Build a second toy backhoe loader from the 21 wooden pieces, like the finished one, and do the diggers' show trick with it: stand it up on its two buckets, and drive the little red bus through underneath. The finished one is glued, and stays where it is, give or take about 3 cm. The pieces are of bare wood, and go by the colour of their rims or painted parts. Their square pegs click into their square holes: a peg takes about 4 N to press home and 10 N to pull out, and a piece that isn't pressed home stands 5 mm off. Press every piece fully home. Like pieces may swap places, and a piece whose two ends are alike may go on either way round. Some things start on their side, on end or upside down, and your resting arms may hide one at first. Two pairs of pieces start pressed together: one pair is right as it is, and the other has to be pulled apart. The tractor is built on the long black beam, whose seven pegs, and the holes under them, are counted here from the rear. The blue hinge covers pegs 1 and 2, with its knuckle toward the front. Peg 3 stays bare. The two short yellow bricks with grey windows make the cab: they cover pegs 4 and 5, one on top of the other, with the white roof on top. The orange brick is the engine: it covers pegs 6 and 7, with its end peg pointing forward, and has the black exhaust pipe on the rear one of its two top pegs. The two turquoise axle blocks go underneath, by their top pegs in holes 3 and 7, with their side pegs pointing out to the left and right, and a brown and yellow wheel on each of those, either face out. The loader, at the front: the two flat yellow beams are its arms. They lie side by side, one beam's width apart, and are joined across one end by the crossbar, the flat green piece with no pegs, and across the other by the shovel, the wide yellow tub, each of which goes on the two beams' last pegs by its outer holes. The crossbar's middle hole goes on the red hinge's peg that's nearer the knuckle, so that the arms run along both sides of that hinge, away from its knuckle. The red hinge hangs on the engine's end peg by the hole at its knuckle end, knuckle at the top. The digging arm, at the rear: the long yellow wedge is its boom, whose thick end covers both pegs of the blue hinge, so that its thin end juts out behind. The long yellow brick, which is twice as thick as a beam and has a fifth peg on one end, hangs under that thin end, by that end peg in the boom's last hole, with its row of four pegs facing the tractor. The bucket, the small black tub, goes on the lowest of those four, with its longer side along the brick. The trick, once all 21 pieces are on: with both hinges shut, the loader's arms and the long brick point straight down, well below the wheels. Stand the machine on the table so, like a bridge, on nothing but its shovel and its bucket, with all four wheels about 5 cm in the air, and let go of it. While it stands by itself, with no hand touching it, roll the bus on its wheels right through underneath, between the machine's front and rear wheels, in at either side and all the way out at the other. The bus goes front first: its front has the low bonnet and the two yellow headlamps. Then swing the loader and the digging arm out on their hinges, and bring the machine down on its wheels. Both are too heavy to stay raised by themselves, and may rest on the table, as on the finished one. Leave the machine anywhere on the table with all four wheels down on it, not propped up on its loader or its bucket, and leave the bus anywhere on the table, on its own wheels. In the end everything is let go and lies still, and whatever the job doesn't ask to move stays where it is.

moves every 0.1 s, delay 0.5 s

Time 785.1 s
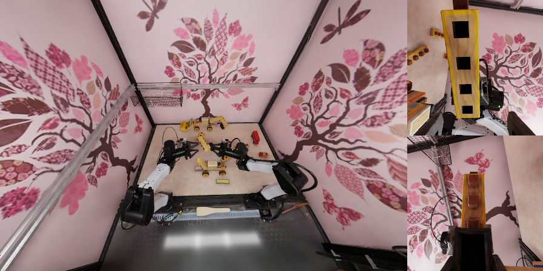C551 R514665363405502533496598482031 L490660354590509543503401515059

hold
hold
hold
L504501504
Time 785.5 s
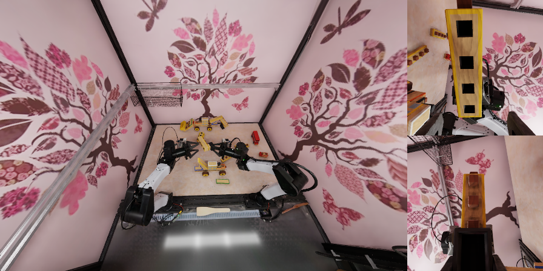C551 R514664363406501533495598483031 L490660354590509543503401515059

L508502508
L515503516
L521503522499499499500
L524497524
L524490524503497498500
L519486520504496498500
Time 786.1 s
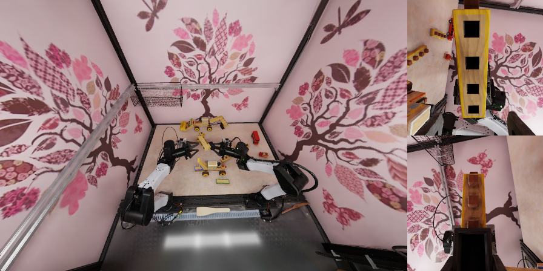C551 R514663363406501533495599484031 L491661355590509543503401515059

R497501496 L517486515503497498500
R494501492500496500490 L515487510503498498500
R493501490500495500490 L516488507
R492501488500493500490 L515488505502501498500
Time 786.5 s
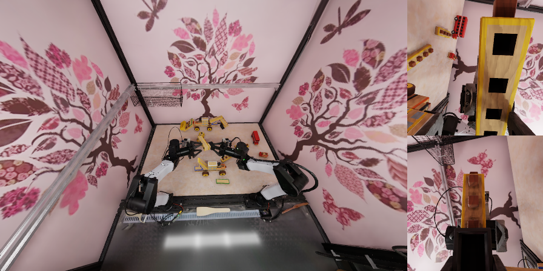C551 R515663365406501535495599484031 L497665359590512541504402519059

R491501487500492500490 L513488503502502498500
R490501485500492500490 L513488501502503499500
R489501485500492500490 L512488500502502499500
R489501485500492500490 L512488500502502499500
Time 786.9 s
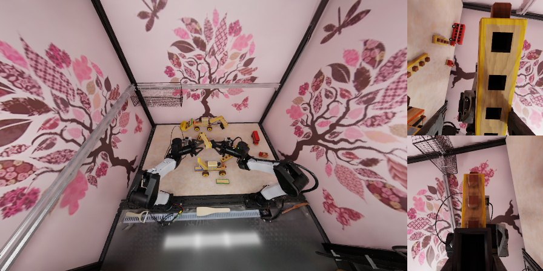C551 R517663367408501540494599484031 L499665363589511545503402518058

R489502485499491500490 L512489500502503499500
R489502484499491500490 L512489500502503499500
R489502484500491500490 L512489500502503499500
R489502484499491500490 L511489500502503499500
